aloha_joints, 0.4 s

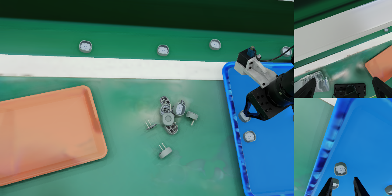R joints -6 112 82 -61 0 -53, 355 -350 47, -1 0 -100, 73 -69 -1, 36. L joints 22 62 90 -92 11 20, 189 353 302, 47 -1 -88, 0 -100 1, 95. Camera 0 1 705, 40 -15 -90, 25 -93 26
[0.385, 1.087, 1.573, -1.604, 0.188, 0.343, 1.00, -0.113, 1.951, 1.425, -1.059, 0.007, -0.926, 0.38]

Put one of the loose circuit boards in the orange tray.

[0.385, 1.087, 1.573, -1.604, 0.188, 0.343, 1.00, 0.129, 1.752, 1.250, -1.056, -0.002, 0.051, 0.38]
